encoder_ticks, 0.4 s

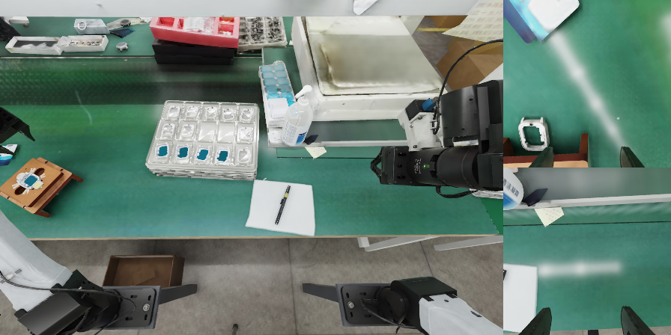R joints 5 61 56 -56 4 6, 260 -297 184, 48 -2 -88, -4 -100 0, 58. L joints 39 142 136 -76 -4 -21, 390 636 82, 6 12 -99, 87 -50 -1, 53. Camera 57 -4 565, 47 -1 -88, -1 -100 0
2107,2748,2682,1415,2090,2121,58,2490,3669,3592,1179,2008,1807,53

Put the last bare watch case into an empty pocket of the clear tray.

2107,2748,2682,1415,2090,2121,58,2575,3708,3607,1129,2038,1885,54
